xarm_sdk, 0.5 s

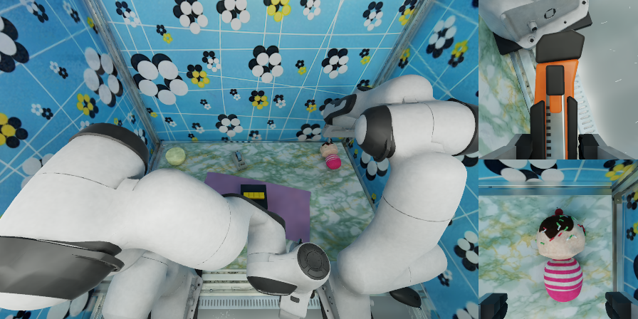R 589 -431 173, 0 0 -100, 0 -100 0, 78. L -20 -83 155, 0 0 -100, -95 32 0, 32. Camera -114 66 881, 63 1 -77, 0 -100 -1
right.set_servo_cartesian([588.6, -431.0, 173.0, 179.8, 0.0, 0.0])
right.set_gripper_position(849)
left.set_servo_cartesian([-20.4, -83.4, 154.6, 179.8, -0.2, -108.5])
left.set_gripper_position(354)

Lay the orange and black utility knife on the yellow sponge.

right.set_servo_cartesian([588.5, -431.0, 173.1, 179.9, 0.0, 0.0])
right.set_gripper_position(850)
left.set_servo_cartesian([26.7, -66.9, 153.3, 179.9, 0.2, -102.8])
left.set_gripper_position(298)
